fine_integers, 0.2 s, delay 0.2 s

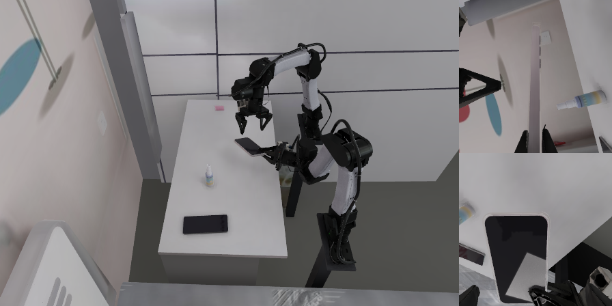R 308 -60 195, 5 24 -97, -86 -48 -17, 91. L 272 14 146, 94 -35 -4, 7 29 -96, 10. Camera 370 914 1032, 2 -71 -71, -100 -3 0
30847,-6035,19524,-25130,14445,1094,9117,27196,1430,14583,-7770,15792,-12363,986

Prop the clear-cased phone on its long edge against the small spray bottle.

30959,-8700,21138,-25007,14010,813,9180,31390,5470,17427,-12222,13665,-13487,0
